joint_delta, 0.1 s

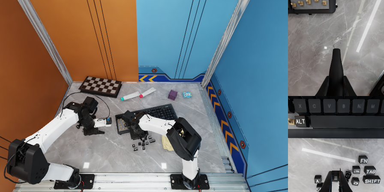R joints 51 108 75 -49 5 36, 244 -28 43, 15 3 -99, 25 -97 1, 14. L joints -17 80 65 -68 4 58, 235 217 125, 4 -9 -100, -97 -24 -2, 23. Camera -124 -59 885, 64 0 -77, 0 -100 0

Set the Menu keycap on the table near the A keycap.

R501525499508502501497 L500500500500500500477
